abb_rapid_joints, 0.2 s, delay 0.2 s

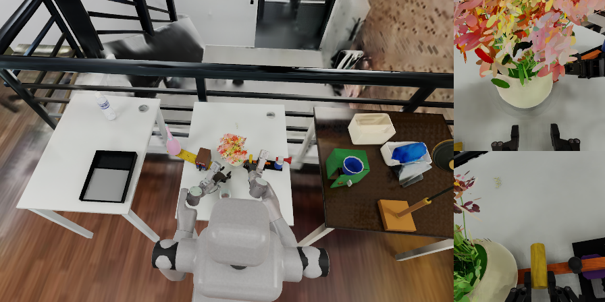R joints 12 2 -28 -89 46 26 -38, 557 -70 39, 83 10 -54, -11 -93 -34, 19. L joints 3 4 5 -101 8 27 -32, 494 63 44, 75 -54 -39, -58 -81 0, 39. Camera -130 26 1279, 52 3 -85, 5 -100 0
T_ROB_R: MoveAbsJ [11.8,2.2,-27.6,-89.4,46.0,25.5,-38.5], vmax, fine, tool0;
T_ROB_R: g_MoveTo 19.3;
T_ROB_L: MoveAbsJ [3.4,3.9,5.3,-100.6,8.4,27.3,-32.2], vmax, fine, tool0;
T_ROB_L: g_MoveTo 39.3;

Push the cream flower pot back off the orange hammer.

T_ROB_R: MoveAbsJ [11.8,2.2,-27.6,-89.4,46.0,25.6,-38.5], vmax, fine, tool0;
T_ROB_R: g_MoveTo 4.2;
T_ROB_L: MoveAbsJ [0.3,2.9,6.3,-94.7,8.8,24.8,-31.1], vmax, fine, tool0;
T_ROB_L: g_MoveTo 37.6;
